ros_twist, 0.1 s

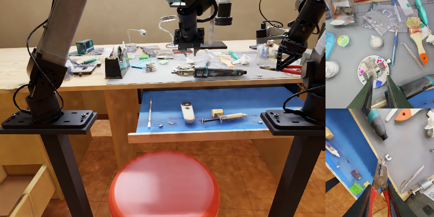R 271 -339 59, 22 20 -96, 89 -44 11, 35. L 373 -52 77, 56 -12 -82, -14 -99 5, 30. Camera -414 1 270, 88 7 -48, 6 -100 -3

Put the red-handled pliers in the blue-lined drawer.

right_twist: {linear: {x: -0.026, y: 0.000, z: -0.202}, angular: {x: 0.01, y: -0.01, z: 0.78}}
right_gripper: {position: 0.000}
left_twist: {linear: {x: 0.165, y: -0.140, z: -0.059}, angular: {x: 0.04, y: -0.09, z: -0.22}}
left_gripper: {position: 0.030}
